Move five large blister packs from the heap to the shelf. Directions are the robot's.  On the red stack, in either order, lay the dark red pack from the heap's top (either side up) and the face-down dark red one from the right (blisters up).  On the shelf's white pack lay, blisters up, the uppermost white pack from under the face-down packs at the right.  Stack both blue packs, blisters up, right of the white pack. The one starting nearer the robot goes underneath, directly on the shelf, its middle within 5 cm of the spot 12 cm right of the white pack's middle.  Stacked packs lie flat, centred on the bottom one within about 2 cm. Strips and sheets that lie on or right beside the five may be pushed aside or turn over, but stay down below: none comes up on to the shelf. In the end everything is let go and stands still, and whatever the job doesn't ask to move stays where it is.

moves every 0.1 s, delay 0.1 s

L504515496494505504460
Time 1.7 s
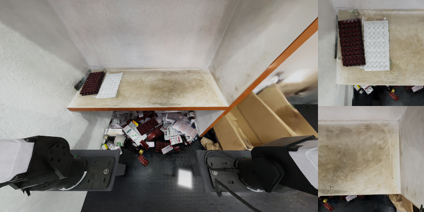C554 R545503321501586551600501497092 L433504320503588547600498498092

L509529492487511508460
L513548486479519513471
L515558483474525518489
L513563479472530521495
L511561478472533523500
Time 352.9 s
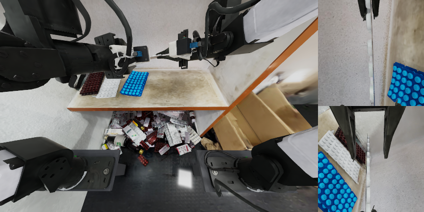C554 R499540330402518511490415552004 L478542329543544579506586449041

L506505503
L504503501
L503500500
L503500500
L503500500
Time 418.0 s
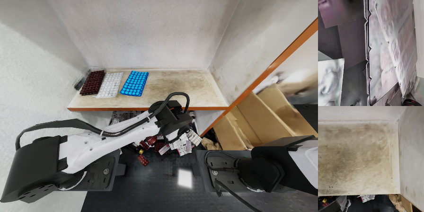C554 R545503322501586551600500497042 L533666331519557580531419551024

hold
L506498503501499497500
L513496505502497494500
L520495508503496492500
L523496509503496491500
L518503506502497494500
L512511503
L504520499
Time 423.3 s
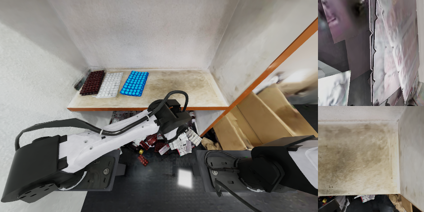C554 R545503322501586551600500497042 L530666332517558579531420552024

L503499500
hold
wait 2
L506498502501498496500
L512496504503497492500
L518496506504496490500
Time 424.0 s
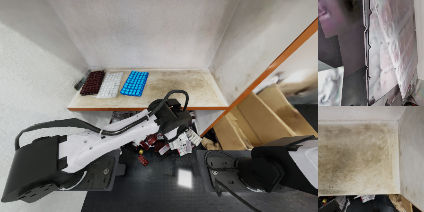C554 R545503322501586551600500497042 L532666332519558579531420551024

L519498507504495489500
L514506504503496493500
L508515500501498498500
L497525494
L490530490498499504500
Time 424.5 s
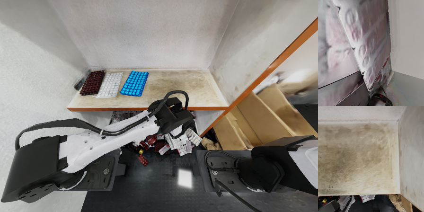C554 R545503322501586551600500497042 L544659339524550583519414547024

L487531489498499504500
L487531489498499503500
L487527489499499503500
L486523489499499503500
L486521489499499503500
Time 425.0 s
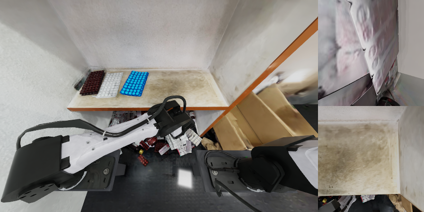C554 R545503322501586551600500497042 L544663340523551583520414548024

L486520489499499503500
L483520489499499503500
L480520488499499503500
L479517489499498503500
L480514490499498502500
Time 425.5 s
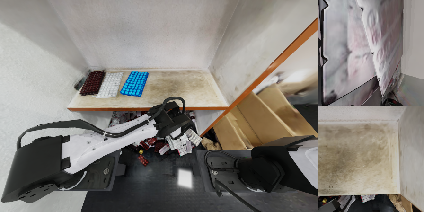C554 R545503322501586551600500497042 L543665339523552582520415548024

L479513490499497502500
L479512491499497502500
L479510493499497502500
L481508494500497501500
L482506495500497501500
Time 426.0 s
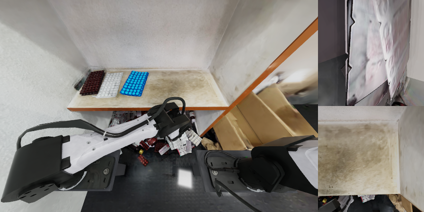C554 R545503322501586551600500497042 L539667337522553582522415549024

L483505496500496500500
L485505497500497500500
L490503498500497500500
L491502499
L491502499
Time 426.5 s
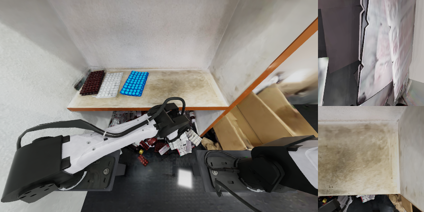C554 R545503322501586551600500497042 L536668335521553582521415549024

L491502499
L492502499
L496497500
L499493500500499501500
L501490499499500501500
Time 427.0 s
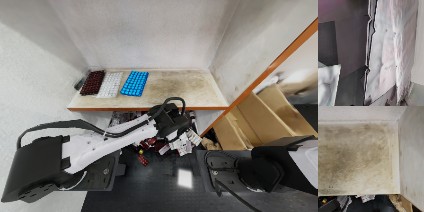C554 R545503322501586551600500497042 L534669335519553582521416550024

L505487499499501502500
L504488500499502502500
L502489501499502502500
L500492500499503503500
L502494500499503502500
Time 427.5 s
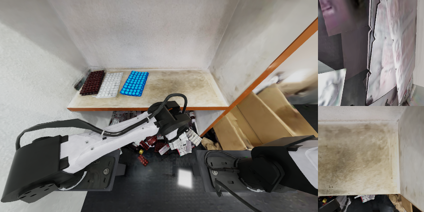C554 R545503322501586551600500497042 L531667333516556581525418552024

L503494501499503502500
L503493502499504502500
L502492502499504502500
L501493502499504502500
L503494503499503501500
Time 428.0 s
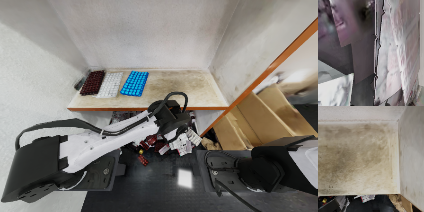C554 R545503322501586551600500497042 L528667332515558580529420553024

L506494504499503500500
L507494504
L507494504
L507494504
L507494504
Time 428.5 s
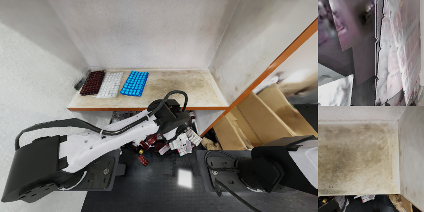C554 R545503322501586551600500497042 L528667332515559579530421553024

L507495503
L506496502
L503498501
hold
hold
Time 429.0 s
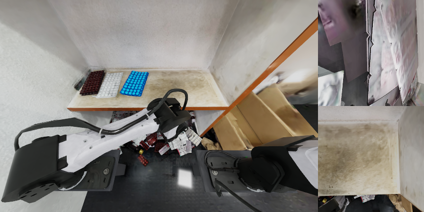C554 R545503322501586551600500497042 L529666333517559579531421553024

hold
L501502503502501501490
L502505505504502502490
L503508506504502502495
L499515504503502504500
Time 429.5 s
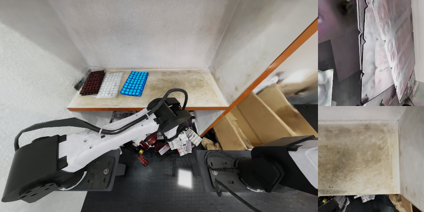C554 R545503322501586551600500497042 L532664334519557580531419550015

L489525498500500505500
L483531494498498506500
L481529492497498506500
L484522493498498504500
L485518494499498503500
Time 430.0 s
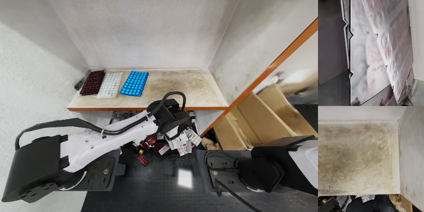C554 R545503322501586551600500497042 L535666336520556580533419549015

L485518494499498503500
L484519493499498503500
L485519495499496503500
L487516497499495503500
L493511500500495501500
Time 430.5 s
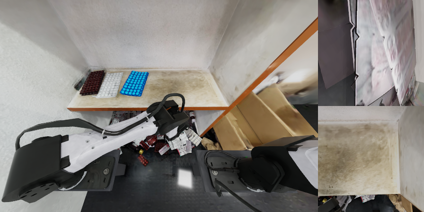C554 R545503322501586551600500497042 L534668337518556581532419549014

L493511499500495500500
L493512498499494500500
L493512498499494501500
L493511497499496500500
L491512494
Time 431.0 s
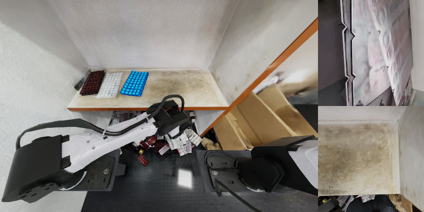C554 R545503322501586551600500497042 L535667340513554583528418549014

L491513492
L491513492
L491513492
L491512492498500502500
L491512492498501503500
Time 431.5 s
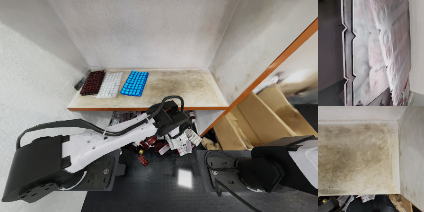C554 R545503322501586551600500497042 L535668340512553584526417549014

L491512492498501503500
L492511493498501503500
L493510493497501503500
L493510493497501503500
L493510494497501503500
L492510494497501503500
L493509494497501503500
L493509494497501503500
L493509494497501503500
L493509493497501503500
L493509493497501503500
L493509494497501503500
L493510494497501503495
L493511494497501503495
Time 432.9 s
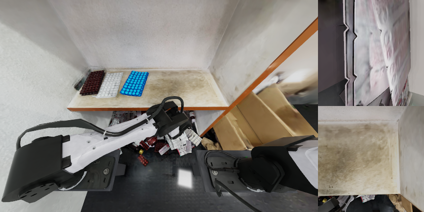C554 R545503322501586551600500497042 L535668340512553584525416549012

L494510495498501502495
L495509495
L496507496
L497506496
L497506496
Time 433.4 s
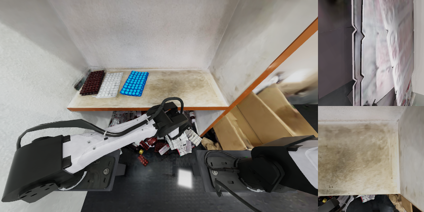C554 R545503322501586551600500497042 L534669339512553584526417549002

L497506496
L497506497
L496506497
L496506497
L497506496
L497506496
L497506496
L497506497
L497501497497501502510
L497495497497501502510
L498490496496501501506
L498488495496501500500
L504486494498502496500
L510485495500503494500
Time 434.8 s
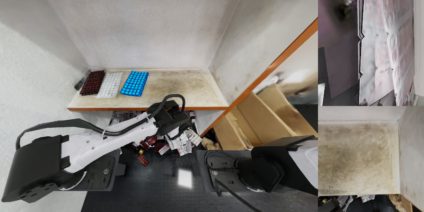C554 R545503322501586551600500497042 L531668337509555583528419551011

L514483497501504493500
L518481498502504492500
L524477501504504491500
L526477499504504491500
L527477500504504491500
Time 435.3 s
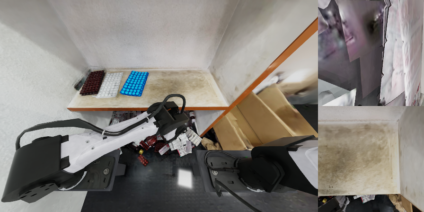C554 R545503322501586551600500497042 L526670333512557582528419552011

L527477503504503492500
L526477506504503493500
L525477508504502493500
L525477508504502493500
L525477508504502493500
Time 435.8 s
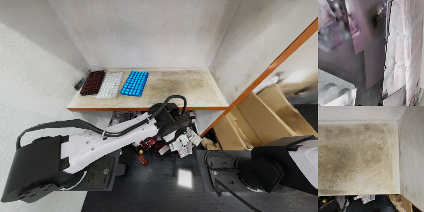C554 R545503322501586551600500497042 L527670331514556581528419551011

L523478509504501494500
L520479510503500495500
L518480511503500496500
L515482510503500496500
L509489506502500498500
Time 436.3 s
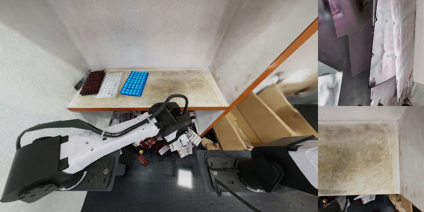C554 R545503322501586551600500497042 L531666332518554582525417549011

L502497502
hold
L498501500
hold
hold
L498501500
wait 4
L495499503500498502518
L492497505499498503518
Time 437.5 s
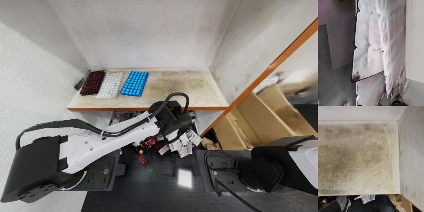C554 R545503322501586551600500497042 L533664333519553583524416548016

L491495507499497504509
L494494507500498503500
L495492509501497502500
L492493510500497503500
L489493510500496503500
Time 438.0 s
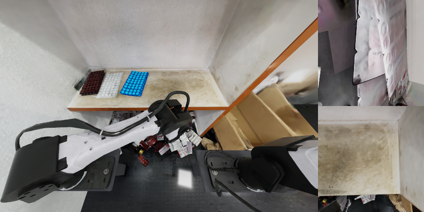C554 R545503322501586551600500497042 L532664333516555582527418550029

L489492511500496503500
L491493510500496502500
L493494508500497502500
L495495506
L495496505
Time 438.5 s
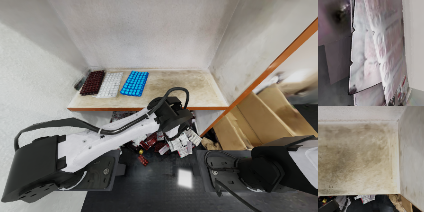C554 R545503322501586551600500497042 L530663335512556582529419551029

L495497505
L496497505
L497497505
L499497503
hold
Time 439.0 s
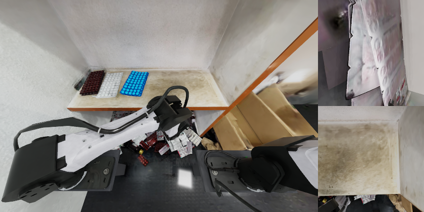C554 R545503322501586551600500497042 L529662336511556582528419551029

hold
hold
hold
L498504502501498501528
L497506504501497502528
L498508506502495502513
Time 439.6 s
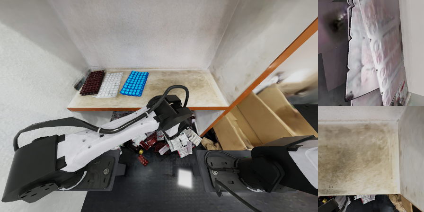C554 R545503322501586551600500497042 L528662336509556582529419551050

L498511505503495501500
L495516502504495500500
L489524496503495501500
L484527491500496502500
L486523490499497502500
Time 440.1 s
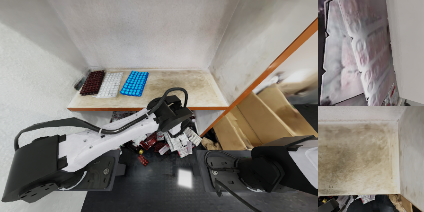C554 R545503322501586551600500497042 L531661341505551586527417548057

L491518492
L493515493
L492516492
L492517492500500501500
L494515495
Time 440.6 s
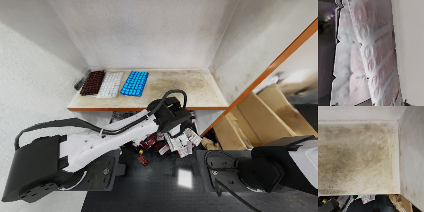C554 R545503322501586551600500497042 L530663340503551586526416548057

L498511498501499501500
L499512498
L498511498500500502500
L499511498500500502500
L497512496
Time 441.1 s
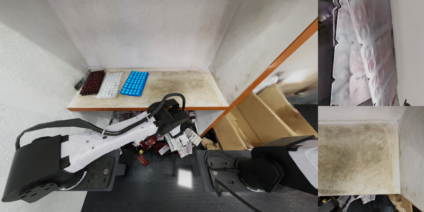C554 R545503322501586551600500497042 L531663342500547588524414546057

L496512494
L495512493497501502500
L495512493497501502500
L496512493498501501500
L496511493498502501500
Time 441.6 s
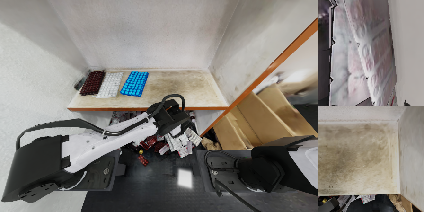C554 R545503322501586551600500497042 L531663343499546589523414545057

L495511493497502501500
L495512492496502502500
L495512493497502502500
L495510493497502501500
L495510494497502502500
L495509494497502502500
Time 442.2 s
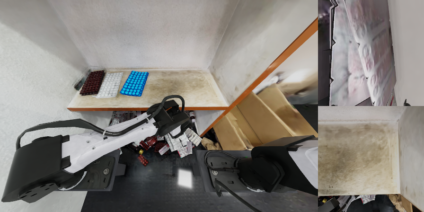C554 R545503322501586551600500497042 L531663343499545589523413544057

L495509494497502502500
L495510494497502502500
L495510494497502502500
L495509494497502502500
L495509494497502502500
L495509494497502502500
L495509494497502502500
L497509493497503501500
L499508492496504501500
L501508491496505501500
L503506491496506501500
L506505491495507500500
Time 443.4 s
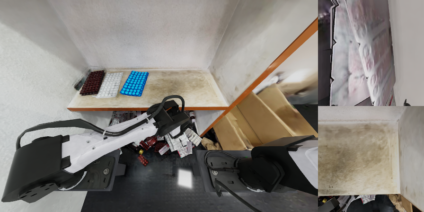C554 R545503322501586551600500497042 L531663343500545589521413544057

L508505491495508500500
L510504491495508500500
L512503491494508500500
L514503490494508499500
L516502490494509499500
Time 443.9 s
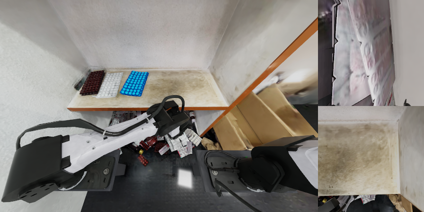C554 R545503322501586551600500497042 L531663342502545589521412543057

L518502490494509498500
L520502489494509497500
L520502490494509497500
L518501492494508497500
L516496496497506496500
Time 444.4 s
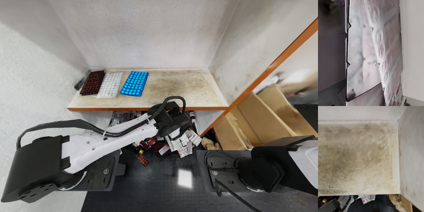C554 R545503322501586551600500497043 L533665339508549587523414546057

L518494497497506496500
L519495495497506496500
L521495495497507495500
L521495495497507495500
L520495495497507496500
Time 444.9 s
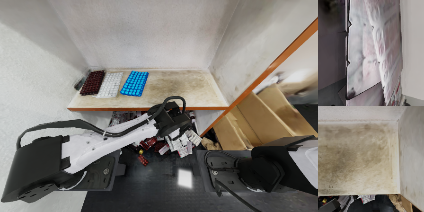C554 R545503322501586551600500497043 L533665339509549587522414546056

L517495496497506497500
L517495496497505497500
L517493496497505497500
L517490496498505497500
L517487496498505497500
L516485497498504497500
L514483497499505497500
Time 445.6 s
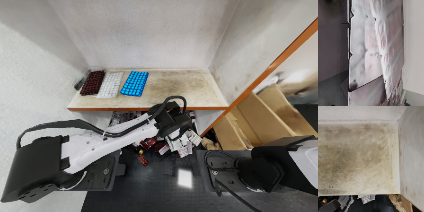C554 R545503322501586551600500497043 L534665337512551585522415547057

L512482497500505496500
L510482498501505497500
L511480499501505498500
L511479500502505498500
L511478501503504498500
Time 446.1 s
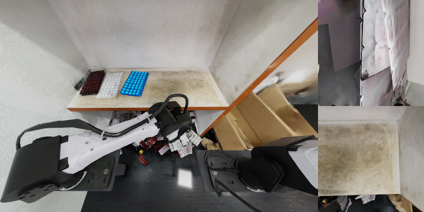C554 R545503322501586551600500497043 L533665333518553583523416549057

L512477503503504498500
L513477506503502498500
L515477509504501498500
L515477511504500497500
L515477511504499497500
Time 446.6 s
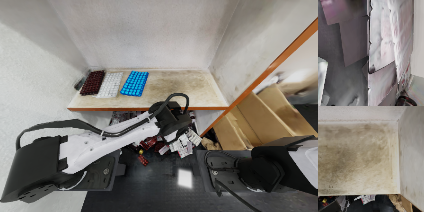C554 R545503322501586551600500497043 L532665331522555581526417549057

L515477511504499497500
L515476512504499497500
L514477512505499497500
L513478512505498497500
L510482510504498498500
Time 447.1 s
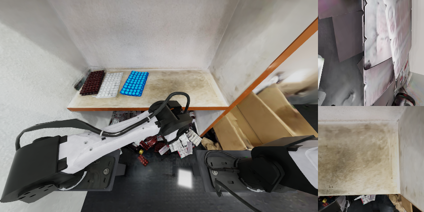C554 R545503322501586551600500497043 L534663331524555580526417549057

L505488508503498499500
L501495504502498500500
L498499502
L498500501
hold
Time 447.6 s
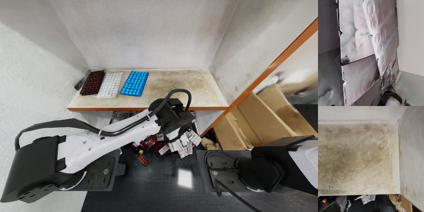C554 R545503322501586551600500497043 L536660333523552582524415547057

hold
hold
hold
L494504504500497502493
L487507508499494505493
L482507512500491506500
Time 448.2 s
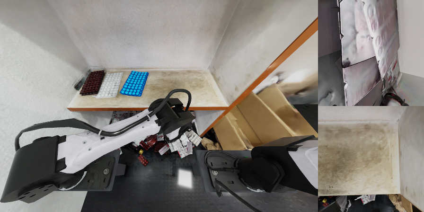C554 R545503322501586551600500497043 L536660333521553582526416547052

L478507513500489506500
L477507514500488506500
L476508514501488506500
L483509512501491505500
L487512508501493505500
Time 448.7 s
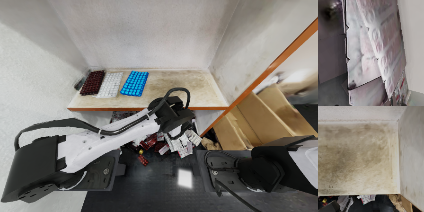C554 R545503322501586551600500497043 L532661337507555583531419550050

L486518505500494506500
L482524501499494508500
L479524498499495506500
L480519497499496503500
L482516496499497502500
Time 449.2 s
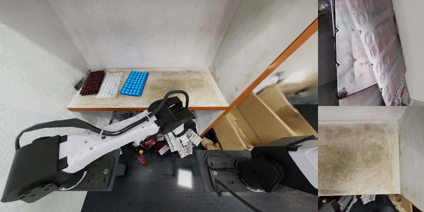C554 R545503322501586551600500497043 L533662340500554584533421551050

L483516497499498502500
L483516497499498502500
L483516496499498502500
L485514497499498502500
L491508501500498500500
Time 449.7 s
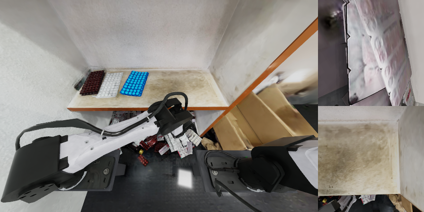C554 R545503322501586551600500497043 L530665339499554584534421551050

L498502505502497498500
L500501505503498498500
L500501504504498498500
L500501504504498499500
L500501504503498499500
